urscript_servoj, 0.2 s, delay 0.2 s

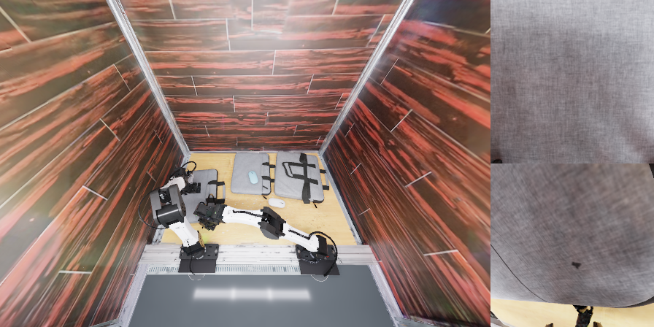R joints 77 153 137 -44 -6 102, 131 306 36, 1 51 -86, -40 -79 -47, 26. L joints 21 102 60 -30 5 15, 349 426 44, 31 3 -95, 9 -100 0, 89. Camera -118 52 907, 63 1 -78, 1 -100 -1
servoj([1.3403, 2.6666, 2.3854, -0.7628, -0.1040, 1.7720]) # right
rq_move(185) # right
servoj([0.3616, 1.7739, 1.0520, -0.5298, 0.0835, 0.2566]) # left
rq_move(17) # left

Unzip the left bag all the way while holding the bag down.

servoj([1.3469, 2.7215, 2.4232, -0.7539, -0.1073, 1.7710]) # right
rq_move(188) # right
servoj([0.3604, 1.8148, 1.0159, -0.5588, 0.0709, 0.2569]) # left
rq_move(14) # left
